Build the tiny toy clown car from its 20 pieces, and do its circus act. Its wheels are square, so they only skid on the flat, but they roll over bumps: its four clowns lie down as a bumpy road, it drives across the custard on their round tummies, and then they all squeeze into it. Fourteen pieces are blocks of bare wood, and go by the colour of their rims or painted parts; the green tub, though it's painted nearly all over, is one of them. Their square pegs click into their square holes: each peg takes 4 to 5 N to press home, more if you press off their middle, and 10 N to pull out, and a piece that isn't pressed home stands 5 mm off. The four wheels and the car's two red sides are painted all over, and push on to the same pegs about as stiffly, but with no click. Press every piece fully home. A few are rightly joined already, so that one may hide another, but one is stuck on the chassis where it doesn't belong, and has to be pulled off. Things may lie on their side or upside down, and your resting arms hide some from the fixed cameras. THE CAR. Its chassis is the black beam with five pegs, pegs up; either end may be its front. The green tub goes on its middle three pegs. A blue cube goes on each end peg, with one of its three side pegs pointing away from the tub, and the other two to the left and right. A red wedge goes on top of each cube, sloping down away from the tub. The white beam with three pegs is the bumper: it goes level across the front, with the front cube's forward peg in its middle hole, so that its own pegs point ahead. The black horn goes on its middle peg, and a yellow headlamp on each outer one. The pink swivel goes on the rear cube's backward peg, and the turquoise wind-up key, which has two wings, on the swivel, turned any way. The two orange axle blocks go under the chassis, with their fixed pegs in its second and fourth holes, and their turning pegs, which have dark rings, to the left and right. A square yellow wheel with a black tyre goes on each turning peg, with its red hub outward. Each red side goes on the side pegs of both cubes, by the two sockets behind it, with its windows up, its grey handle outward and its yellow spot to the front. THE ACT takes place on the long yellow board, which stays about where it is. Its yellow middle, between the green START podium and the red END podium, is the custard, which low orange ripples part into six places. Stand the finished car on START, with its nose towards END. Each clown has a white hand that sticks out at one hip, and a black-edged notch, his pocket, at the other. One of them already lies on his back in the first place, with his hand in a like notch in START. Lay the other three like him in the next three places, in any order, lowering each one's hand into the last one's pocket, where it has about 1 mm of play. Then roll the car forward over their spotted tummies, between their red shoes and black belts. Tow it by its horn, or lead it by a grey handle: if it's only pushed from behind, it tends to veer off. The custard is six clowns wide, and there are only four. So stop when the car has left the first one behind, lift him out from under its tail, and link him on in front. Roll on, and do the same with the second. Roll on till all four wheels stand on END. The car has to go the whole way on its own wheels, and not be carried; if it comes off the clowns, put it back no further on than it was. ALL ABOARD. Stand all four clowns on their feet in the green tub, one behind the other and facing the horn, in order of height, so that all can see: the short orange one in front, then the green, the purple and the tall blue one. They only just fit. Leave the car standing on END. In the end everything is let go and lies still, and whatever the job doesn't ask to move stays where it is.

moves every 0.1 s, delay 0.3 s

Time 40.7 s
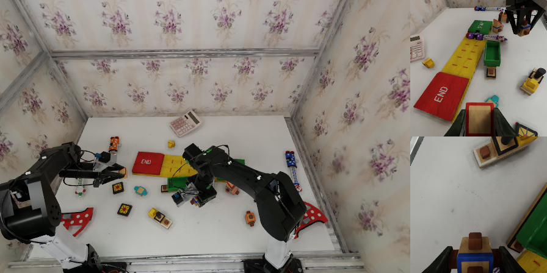C550 R494693335477596486445499584054 L427679357586545522520509402031

R469489525501515498490
R468492525501517498490
R467494524501518498490
R467495523502517498490
R466500521502518498490
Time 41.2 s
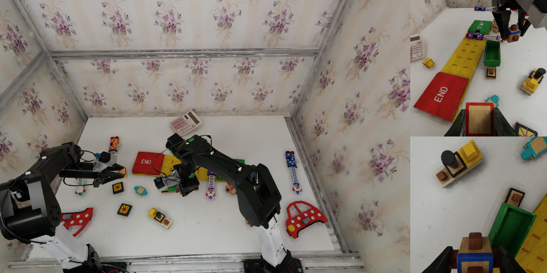C550 R478690345476596489461501592054 L427679357586545522520509402031

R466504520501519498490
R469506518501518499490
R478512515501515499490
R487515511502511499490
R490514511503509499490
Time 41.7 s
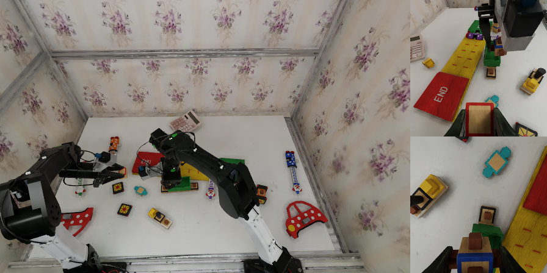C550 R462692352474596493480502598054 L427679357586545522520509402031

R491508511504506501490
R493510510504504501490
R495509509504502501490
R496510508504501501490
R496509508505501501490
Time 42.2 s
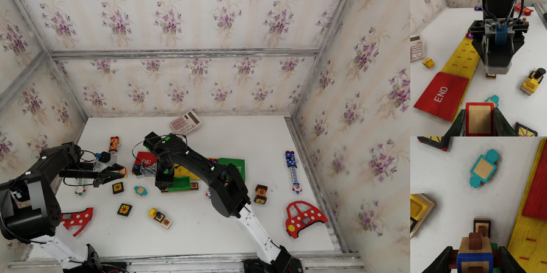C550 R459698353476597493490504599054 L427679357586545522520509402031

R496506508505501501490
R496504508505501501490
R496501509505500502490
R497503508505500501490
R497502507505500501490
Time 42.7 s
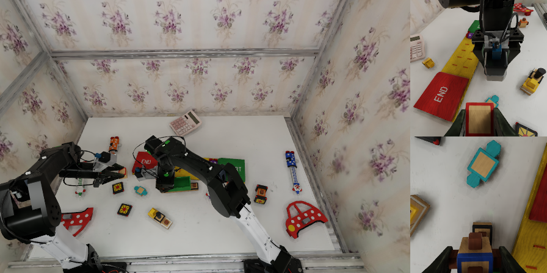C550 R459703353476597493491505600054 L427679357586545522520509402031

R497498508505500501490
R496496508505500502490
R497495507505500501490
R497495508505500501490
R497495507505500501490
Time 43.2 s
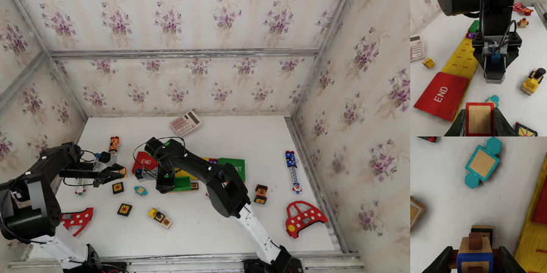C550 R459705353476597493491505600054 L427679357586545522520509402031

R497495507505500501490
R497495507505500501490
R497495507505500501490
R498495507504500501490
R498495506504500501490
R498495505503500501490
R499495504
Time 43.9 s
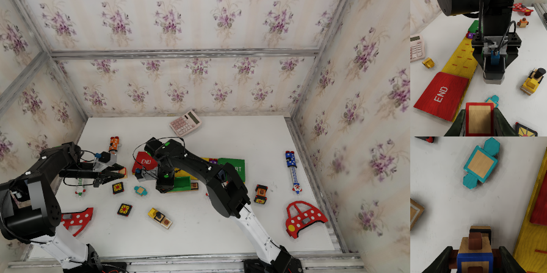C550 R459705354476597495491503600054 L427679357586545522520509402031

R499495503
R499495503
R499495503
R499495503
R499495502
R499495502
R499495502
R499495502
R499495502
R499495502
R499495502
R499495501
R501498503501501501490
R503500505500501500490
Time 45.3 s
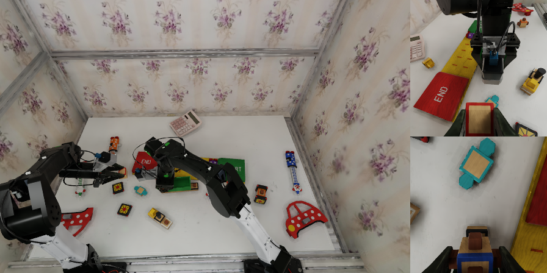C550 R459705355476597496492502600054 L427679357586545522520509402031

R504503504
R503505502499501499490
R504508501498501498490
R504511501498501498490
R504513501497501497490
R505516500497501497490
R505519500497501496490
R505521500496501496490
R505521500496501496490
R505518500497501496490
R508522498496501495490
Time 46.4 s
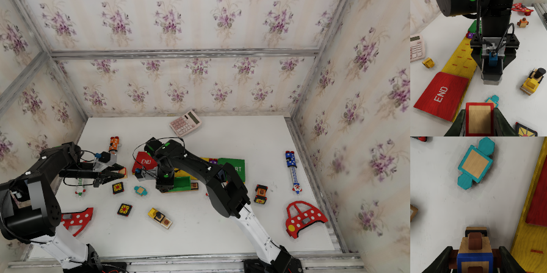C550 R459706355477597496492502600054 L427679357586545522520509402031

R511526497495501493490
R513531495495501492490
R516535494494501491490
R519540492493501489490
R521544491493501488490
R523547488492501486490
R524550486492500486490
R524552485491500485490
R524552485491500485490
R526554485490501484490
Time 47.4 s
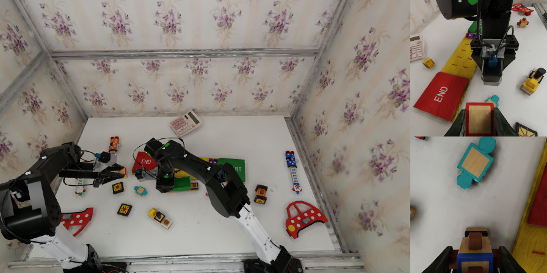C550 R459706355476597496492502600054 L427679357586545522520509402031

R528557485490501483490
R529559485490501482490
R530560484489501482490
R530560484489501482490
R530560484490501482490
R530560484490501482490
R530560484489501482490
R530560484489501482490
R530560484489501482490
R530560484489501482490
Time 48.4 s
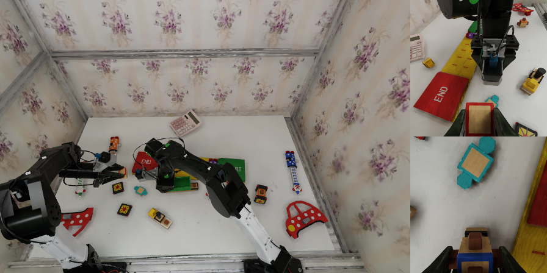C550 R459706355476597497492501600054 L427679357586545522520509402031

R530560484489501482490
R530559482492500484490
R531559480495500486490
R530558481495500486490
R529556482493501485490
R526549488491501482490
R526550490488502480490
R526550490488502480490
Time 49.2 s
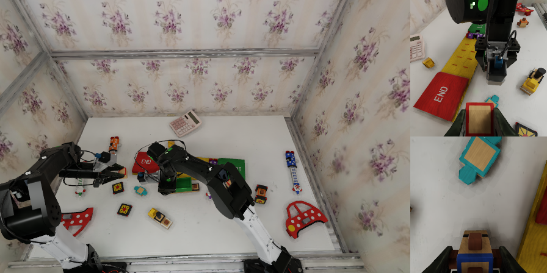C550 R460709354475597499491499600054 L427679357586545522520509402031

R527550489489501481490
R527551488489502485490
R527550490487502488490
R526550489488502488490
R526551490488502488490
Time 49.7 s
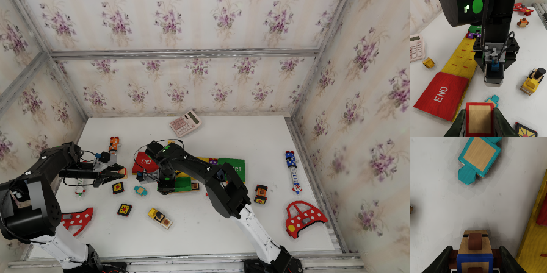C550 R460709354478598496491502600054 L427679357586545522520509402031

R526550486491501489490
R526549483494500491490
R526549484494500490490
R525549484492500488490
R525549485491500484490
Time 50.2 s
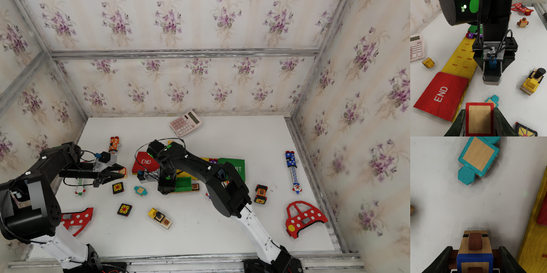C550 R460709354474597496492502600054 L427679357586545522520509402031

R524550485490500482490
R524549485490500482490
R525549486490501483490
R526549486490501484490
R525549487491501484490
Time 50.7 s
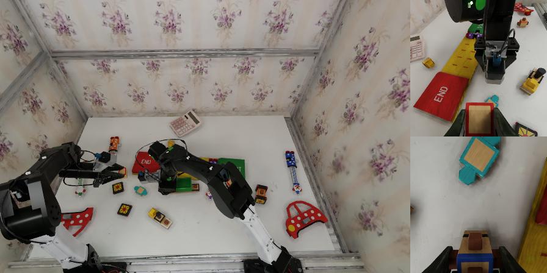C550 R460709354474597497492501600054 L427679357586545522520509402031

R525549486491500484490
R526549486491500484490
R526549487491501484490
R526549487491501484490
R526549487491501484490
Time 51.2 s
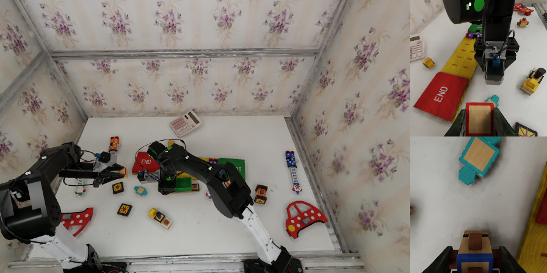C550 R460709354475597497492501600054 L427679357586545522520509402031

R526549486491500484490
R522541490493501487490
R519532494494501490490
R515525496495501492490
R511517497497501494490
R505509497498500497490
R500501497499500499490
R501501497
R503502498
R503502499
R503502499
R503502499
R503502499
R503502499
R503502499
R503502499
R502502500
R502502500
R502502500
R502502500
R502502500
R501502500
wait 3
R499502500
R498502500
R499502500
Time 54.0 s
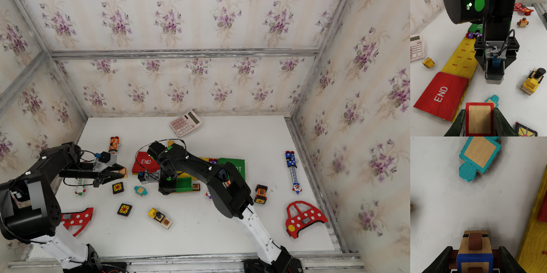C550 R461709354476597497492501600054 L427679357586546522520509402031

R499502500
R499502500
R499502500
R499502500
R499502500500500500520
R499502500500500500520
R499502500500500501517
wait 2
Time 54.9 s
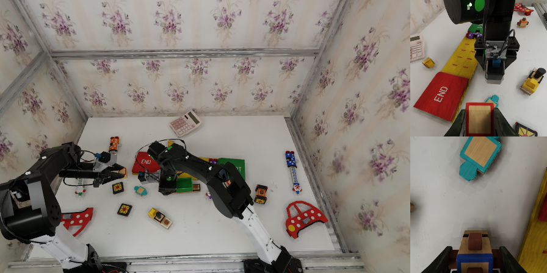C550 R461709354477597496492502600063 L427679357586546522520509402031

hold
hold
hold
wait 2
R504487500
R508474502
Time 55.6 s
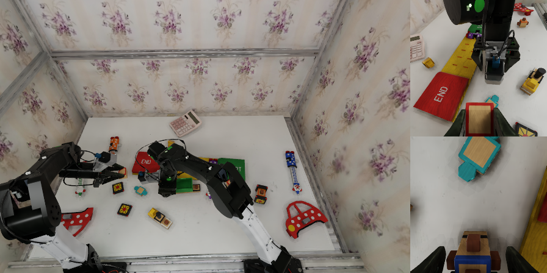C550 R461709354476597497492501600072 L427679357586546522520509402031

R515461502500502500484
R520449503500503500484
R521445504501504501491
R529446504502507500500 L512502500499501499490
R537454501502510499500 L524504499499503498490
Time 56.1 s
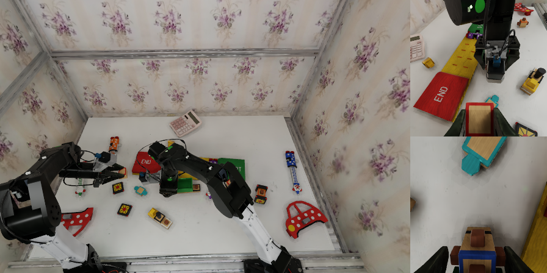C550 R463709353479598495493504600061 L427679357586546522520509402031

R545462499501513497500 L534505499499503498490
R537473500500511497500 L528501501501503498490
R538478501500512496500 L529498504502501498490
R540481500501513496500 L533499506502501497490
R548480498500516495500 L541501504502502496490
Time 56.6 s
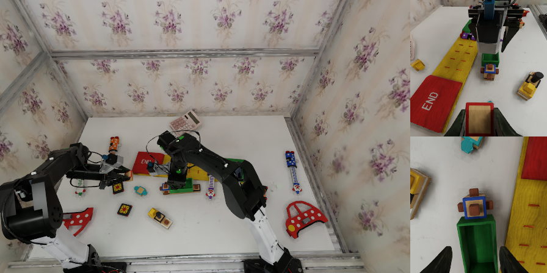C550 R476694354480598497505504600056 L435682355587546516515505401031

R537478501502512497500 L532498505502501496490
R536478503503513497500 L530497507503500495490
R540483500502513496500 L532497508503500495490
R548487498500516494500 L540498506503502495490
R538486500501512496500 L533495506503502495490
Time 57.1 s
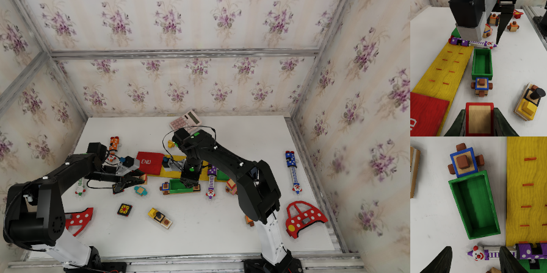C550 R488691354484599498520505598056 L447685354588546513513502401031

R538488501502513496500 L526495509504500495490
R541492498501513496500 L523497509504499496490
R548495498501515495500 L527499507504501496490
R537492502502512496500 L522498506504501497490
R535494503503512497500 L514501508505500498490
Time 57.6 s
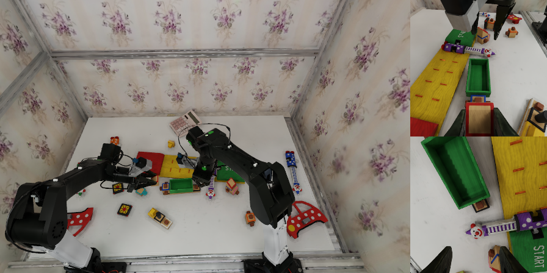C550 R501691353489599498535506593056 L458687354590543509511499401031

R536498501503512497500 L509506508504499498490
R543502498501514496500 L508511507503500499490
R535497502502511496500 L507509507
R530496504503510497500 L506510506503500500490
R526497503504508497500 L504509505503500500490
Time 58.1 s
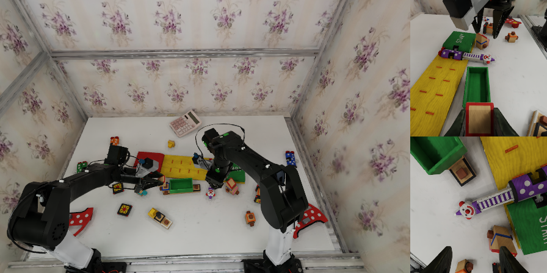C550 R518694352495600496552506585056 L464688354591540509510500400031

R527498500503508497500 L503510505503500500490
R524496501503507497500 L503509505503500500490
R520495502503506498500 L503506504503500500490
R516496502503505498500 L503504504503500500490
R516496501503505498500 L503503505503500500490
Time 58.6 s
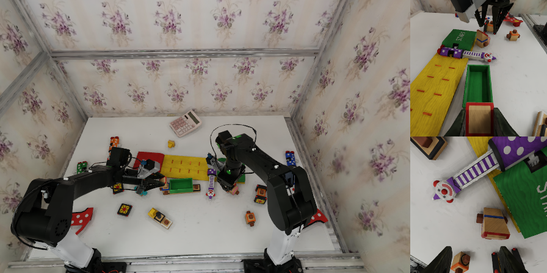C550 R528697352498600496562504578056 L465691354591540509510500400031

R515495501503504498500 L503503504
R512494501503503498500 L503503504
R510495502503502499500 L503503504
R508497501503502499500 L503503504
R508499501503502499500 L503503504
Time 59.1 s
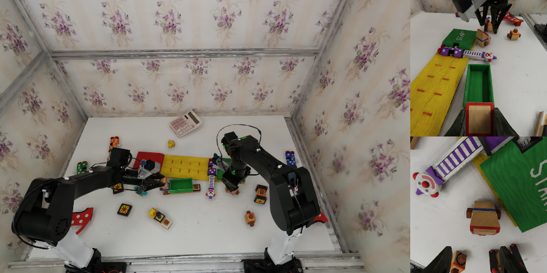C550 R532698353499600496566503575056 L465691354591540509510500400031

R506497501503501499500 L503503503
R505494502503501499500 L503503503
R505492502503501499500 L502502502
R505492501503501499500 L501501502
R505492501
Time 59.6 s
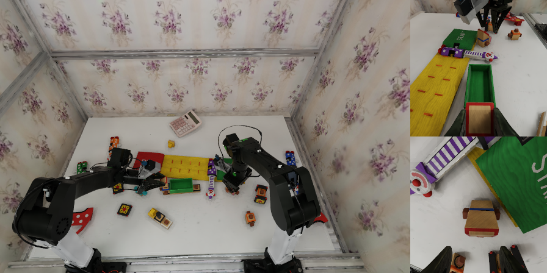C550 R533700353499600496567503574056 L465691355591540509510501400031

R506492501
R506492500
R506492500
R506492500
R505491501
R505491501
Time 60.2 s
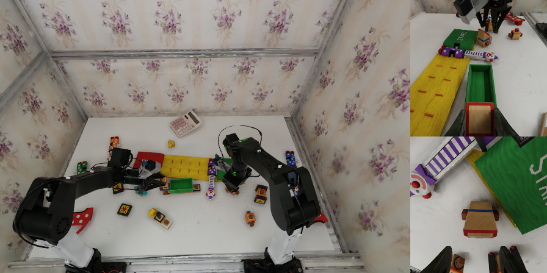C550 R533701353499600497567503574056 L465692355591540510510502401031

R505492500
R504493500
R504494500
R504494500
R504494500
